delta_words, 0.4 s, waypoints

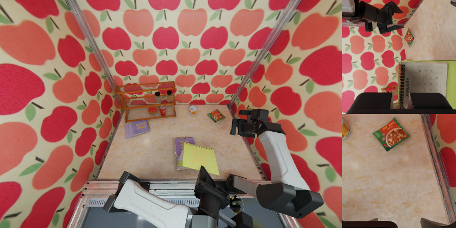R 431 599 329, 9 83 55, 99 0 -16, 74. L 124 461 97, 44 34 83, -15 94 -31, 0. Camera 799, 0 76 65, 100 1 0

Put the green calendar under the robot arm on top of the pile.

R right 0 tipaway 0 open 1 L left 7 up 26 away 7 tipaway 5 ccw 4 tipright 6 close 1
